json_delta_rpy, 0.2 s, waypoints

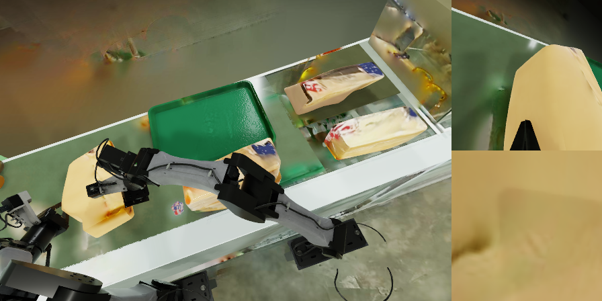R 327 282 77, 20 55 -81, 97 2 25, 80. L 319 444 123, 83 -28 -49, -3 -89 45, 0. Camera 3 2 770, 44 -5 -90, -30 -95 -9

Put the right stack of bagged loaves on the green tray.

{"right": {"position": {"x": 2.3, "y": 2.6, "z": 67.4}, "rotation": {"roll": 3.6, "pitch": -0.4, "yaw": 0.7}}, "left": {"position": {"x": 18.2, "y": -74.2, "z": 31.4}, "rotation": {"roll": -7.8, "pitch": 0.9, "yaw": -5.5}}}
